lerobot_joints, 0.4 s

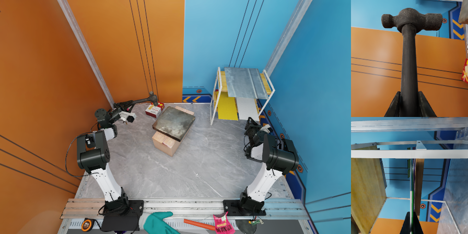R joints -20 112 35 80 -13 91, 456 -427 166, 99 -11 7, 7 -1 -100, 2. L joints 16 113 64 64 61 71, 501 296 270, 69 -71 13, 2 -16 -99, 21. Camera -108 28 879, 63 1 -77, 0 -100 -1
{"right_j1.pos": -20.0, "right_j2.pos": 111.5, "right_j3.pos": 35.3, "right_j4.pos": 79.9, "right_j5.pos": -13.2, "right_j6.pos": 91.0, "right_grip.pos": 3, "left_j1.pos": 16.3, "left_j2.pos": 112.8, "left_j3.pos": 64.3, "left_j4.pos": 64.1, "left_j5.pos": 60.9, "left_j6.pos": 70.5, "left_grip.pos": 23}

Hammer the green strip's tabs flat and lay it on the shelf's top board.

{"right_j1.pos": -19.2, "right_j2.pos": 111.8, "right_j3.pos": 35.9, "right_j4.pos": 85.2, "right_j5.pos": -12.7, "right_j6.pos": 92.2, "right_grip.pos": 0, "left_j1.pos": 16.3, "left_j2.pos": 112.8, "left_j3.pos": 64.3, "left_j4.pos": 64.1, "left_j5.pos": 60.9, "left_j6.pos": 70.5, "left_grip.pos": 0}
